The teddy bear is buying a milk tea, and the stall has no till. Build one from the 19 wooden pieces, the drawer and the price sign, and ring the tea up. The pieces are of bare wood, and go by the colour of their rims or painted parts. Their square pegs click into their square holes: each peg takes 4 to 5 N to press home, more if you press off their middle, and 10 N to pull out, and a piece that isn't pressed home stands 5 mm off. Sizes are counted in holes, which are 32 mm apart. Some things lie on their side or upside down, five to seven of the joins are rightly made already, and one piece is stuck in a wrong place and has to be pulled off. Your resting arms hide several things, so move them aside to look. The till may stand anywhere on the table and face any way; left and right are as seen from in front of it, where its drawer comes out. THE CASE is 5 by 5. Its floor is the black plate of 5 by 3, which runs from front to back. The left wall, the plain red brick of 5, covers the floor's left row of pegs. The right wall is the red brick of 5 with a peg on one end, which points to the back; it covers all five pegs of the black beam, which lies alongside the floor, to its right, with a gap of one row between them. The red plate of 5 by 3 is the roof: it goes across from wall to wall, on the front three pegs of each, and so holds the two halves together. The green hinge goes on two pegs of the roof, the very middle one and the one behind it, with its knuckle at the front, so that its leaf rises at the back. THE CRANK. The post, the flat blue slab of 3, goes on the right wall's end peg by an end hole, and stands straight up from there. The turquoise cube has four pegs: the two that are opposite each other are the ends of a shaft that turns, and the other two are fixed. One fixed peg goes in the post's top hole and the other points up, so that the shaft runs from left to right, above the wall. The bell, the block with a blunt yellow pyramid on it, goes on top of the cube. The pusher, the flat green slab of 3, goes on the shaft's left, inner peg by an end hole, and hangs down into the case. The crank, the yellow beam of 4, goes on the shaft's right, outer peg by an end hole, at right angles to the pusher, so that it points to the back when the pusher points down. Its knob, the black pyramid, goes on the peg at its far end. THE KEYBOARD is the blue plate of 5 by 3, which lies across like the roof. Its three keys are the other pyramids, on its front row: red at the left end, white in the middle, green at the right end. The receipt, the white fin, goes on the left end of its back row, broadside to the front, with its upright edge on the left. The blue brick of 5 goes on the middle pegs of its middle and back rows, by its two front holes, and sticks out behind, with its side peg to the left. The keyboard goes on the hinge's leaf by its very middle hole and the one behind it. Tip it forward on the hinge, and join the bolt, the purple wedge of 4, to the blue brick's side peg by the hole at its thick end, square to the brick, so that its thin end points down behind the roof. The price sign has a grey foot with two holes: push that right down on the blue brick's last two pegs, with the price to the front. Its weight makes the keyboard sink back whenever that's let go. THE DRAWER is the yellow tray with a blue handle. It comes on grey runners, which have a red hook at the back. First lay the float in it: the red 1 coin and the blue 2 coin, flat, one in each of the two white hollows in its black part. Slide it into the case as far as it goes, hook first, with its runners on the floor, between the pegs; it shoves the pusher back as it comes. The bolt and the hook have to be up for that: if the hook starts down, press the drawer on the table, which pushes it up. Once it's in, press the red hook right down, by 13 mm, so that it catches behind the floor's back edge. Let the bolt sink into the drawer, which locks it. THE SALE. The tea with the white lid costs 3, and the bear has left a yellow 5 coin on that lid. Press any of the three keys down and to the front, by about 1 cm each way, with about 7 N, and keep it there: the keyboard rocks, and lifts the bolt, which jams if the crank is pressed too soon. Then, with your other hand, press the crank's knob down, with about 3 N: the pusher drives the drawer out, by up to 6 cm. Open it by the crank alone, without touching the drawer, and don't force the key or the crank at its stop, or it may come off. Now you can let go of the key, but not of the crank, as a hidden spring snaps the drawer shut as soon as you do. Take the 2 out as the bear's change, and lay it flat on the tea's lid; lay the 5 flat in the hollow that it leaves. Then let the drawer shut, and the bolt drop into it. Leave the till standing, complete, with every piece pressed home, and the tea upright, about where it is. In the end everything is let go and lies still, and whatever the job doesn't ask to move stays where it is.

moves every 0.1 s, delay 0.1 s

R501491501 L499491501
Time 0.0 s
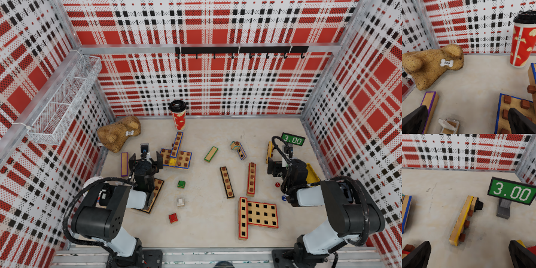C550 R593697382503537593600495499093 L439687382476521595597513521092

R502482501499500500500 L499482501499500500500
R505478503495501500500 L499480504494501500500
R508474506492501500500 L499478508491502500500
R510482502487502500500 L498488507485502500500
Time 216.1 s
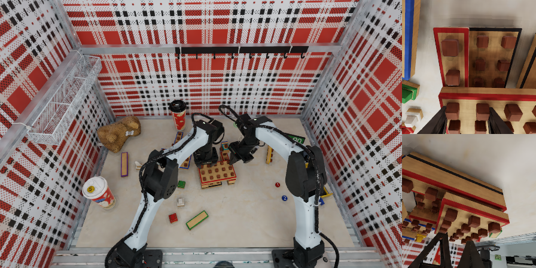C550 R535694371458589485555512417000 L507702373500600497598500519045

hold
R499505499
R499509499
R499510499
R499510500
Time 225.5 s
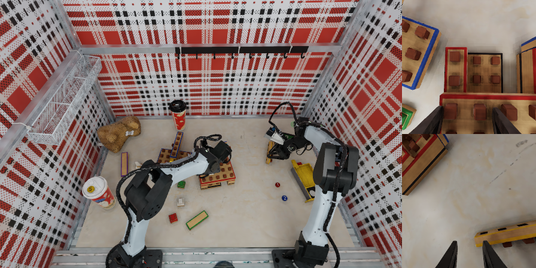C550 R584702389441580513549523584030 L506703373490587549598501518056

R517506504522481499500
R513505504519484500500
R507506503513488500500
R503507502509492501500
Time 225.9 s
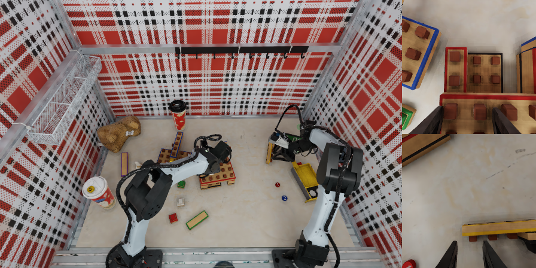C550 R590705390441579517535505594030 L506703373490587549598501518056

R501507501505495502500
R500507500504497502500
R501507501503498502500
R501507500503499502500
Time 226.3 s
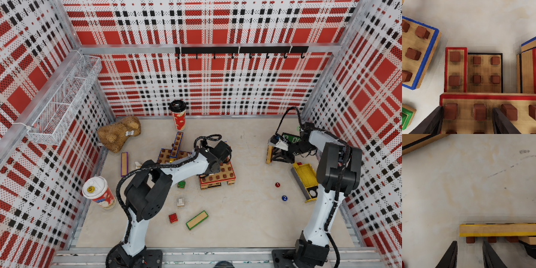C550 R590708390441578518530501595030 L506703373490587549598501518056

R501504501502499502500
R501502501502499502500
R501499501502499502500
R501498501502499502500
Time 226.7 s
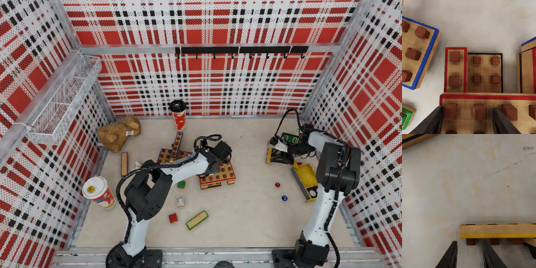C550 R590710390441578518530501595030 L506703373490587549598501518056

R501497501502499503500
R501497500
R501497500
R501497500
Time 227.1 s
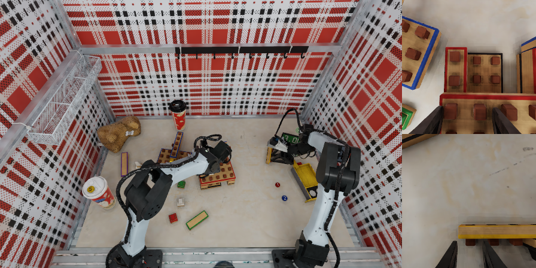C550 R590710390440578518529500596030 L506703373490587549598501518056

R501497500
R501497500
R501498500
hold
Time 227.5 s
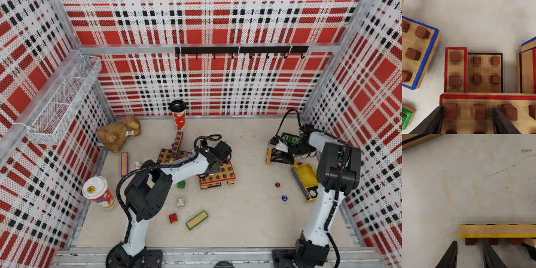C550 R590710390439577519529500596030 L506703373490587549598501518056

hold
hold
hold
R501505500
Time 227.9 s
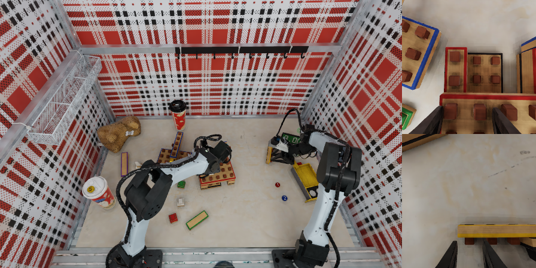C550 R590709390439577519529499596030 L506703373490587549598501518056

R501510500
R501510500
R501510500
R501509500500501499500
R502509500
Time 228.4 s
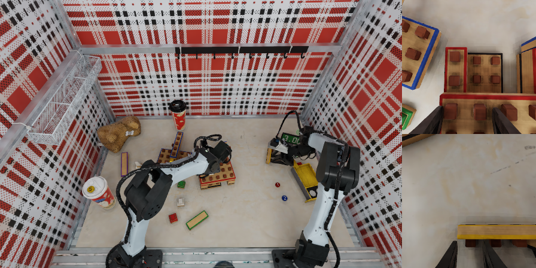C550 R590712390438576518529500596030 L506703373490587549598501518056

R502510500
R502510501
R502509501
R502508500
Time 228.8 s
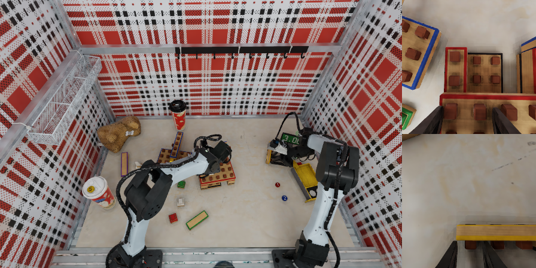C550 R590715390438576519529500596030 L506703373490587549598501518056

R502505500
R502503500
R502502500
R502502500
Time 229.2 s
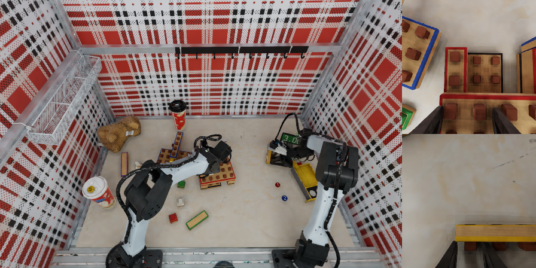C550 R590716390438576519529500596030 L506703373490587549598501518056

R502502500
R502502500
R502502500
R502502500
R502502500
R502502500
R502502500
R501501500
R501501499
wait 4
R501501499499501499470 L500499499500500500475
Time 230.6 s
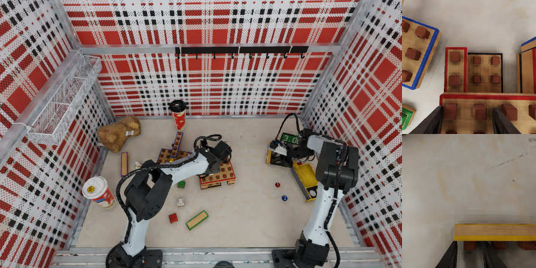C550 R590716390438576519529500596030 L506703373490587549598501518056

R501501500500501499470 L500499499500500500475
R501500500500500500488 L501499499500500499487
R501500500500500500489 L501499499500500499487
R500500500500500500488 L501499499500500499487
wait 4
R500490500
R500481501
R493467506500497500490
